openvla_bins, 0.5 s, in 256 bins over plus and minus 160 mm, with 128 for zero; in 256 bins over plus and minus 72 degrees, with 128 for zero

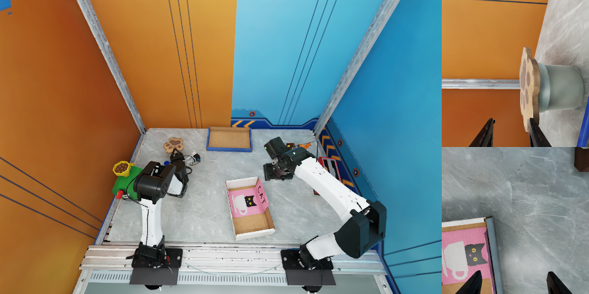R 237 123 807, 5 34 94, 100 -7 -3, 63. L -243 31 992, -33 -69 64, 6 66 75, 35. Camera 882, 0 -64 -77

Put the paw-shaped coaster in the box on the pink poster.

219 100 137 119 133 136 255 126 123 134 128 128 128 95
